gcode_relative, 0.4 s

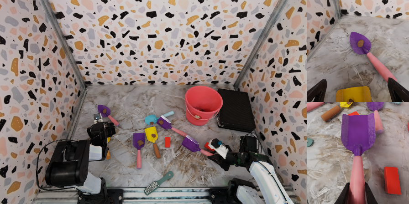R 170 -231 81, 39 61 -69, 83 -56 -2, 22. L 355 357 80, 87 25 -43, 26 -96 -1, 93. Camera -138 67 871, 65 -1 -76, -1 -100 0

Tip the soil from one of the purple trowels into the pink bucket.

T1 G91 G1 X2.1 Y-4.5 Z-51.5 A-0.7 B-1.2 C5.9 S0.0
